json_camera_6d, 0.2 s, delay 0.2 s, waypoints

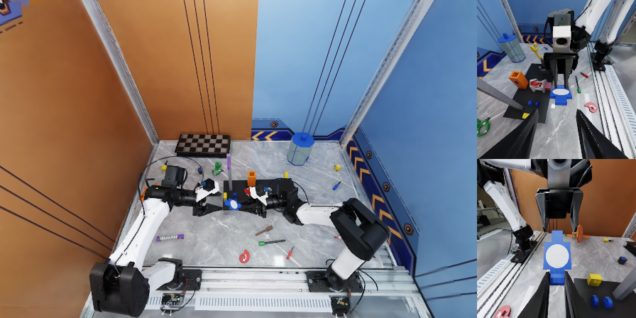R 12 184 777, -99 14 -1, -12 -77 63, 19. L -74 157 737, 89 19 42, 13 77 -62, 55. Camera 897, -1 -64 -77
{"right": {"position": [0.012, 0.184, 0.777], "rotation": [-0.083, -0.624, -0.777, -0.116, -0.768, 0.630], "gripper": 0.019}, "left": {"position": [-0.074, 0.157, 0.737], "rotation": [0.442, -0.607, -0.660, 0.129, 0.771, -0.623], "gripper": 0.055}}

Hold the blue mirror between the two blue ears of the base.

{"right": {"position": [0.013, 0.184, 0.777], "rotation": [-0.083, -0.625, -0.776, -0.115, -0.767, 0.631], "gripper": 0.000}, "left": {"position": [-0.073, 0.161, 0.734], "rotation": [0.438, -0.614, -0.657, 0.114, 0.763, -0.636], "gripper": 0.056}}
